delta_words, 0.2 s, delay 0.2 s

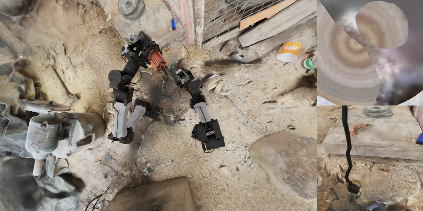R -87 969 182, -61 27 75, 78 1 63, 64. L -190 632 242, 59 -12 80, -39 -91 16, 54. Camera 1118, -21 98 -2, 98 21 0

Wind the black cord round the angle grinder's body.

R down 1 tipaway 0 open 1 L left 2 up 30 near 7 tipaway 8 tipright 2 close 41
